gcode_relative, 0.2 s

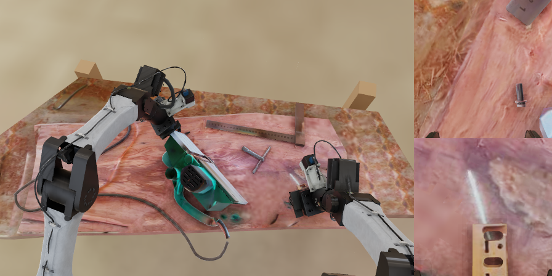R 262 -314 20, 39 12 -91, 26 -97 -1, 91. L 495 64 44, 23 -37 -90, -89 -46 -4, 63. Camera -12 -30 893, 47 -1 -88, -3 -100 0

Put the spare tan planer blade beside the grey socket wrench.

T1 G91 G1 X0.0 Y0.0 Z0.0 A0.0 B0.0 C0.0 S91.9
T2 G91 G1 X0.0 Y-0.8 Z-0.7 A-0.1 B-0.1 C0.0 S63.8
